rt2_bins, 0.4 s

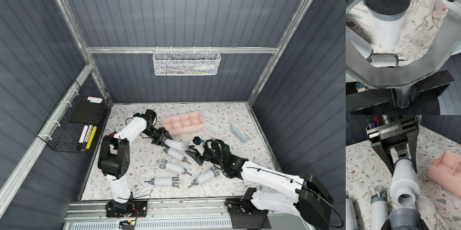R 234 -17 185, 50 77 -39, 84 -54 0, 31. L 299 86 147, -19 -74 -64, 87 -43 24, 43. Camera -127 74 900, 64 -1 -77, -2 -100 0

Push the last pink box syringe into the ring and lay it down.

0 128 128 127 127 128 127 201 121 117 132 128 128 128 179
